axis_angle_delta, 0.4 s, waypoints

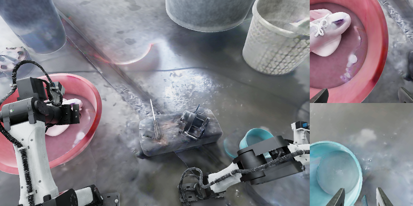R 119 -592 146, 56 -10 -83, -30 -95 -8, 42. L 275 273 316, 46 0 -89, -2 -100 0, 94. Camera -96 -39 907, 55 -4 -84, -11 -99 -3

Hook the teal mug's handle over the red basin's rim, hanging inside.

right position: 3.0 -0.3 -4.8; rotation: 0.75 -0.10 0.65 0.7; gripper: 4.2
left position: 0.0 0.0 0.0
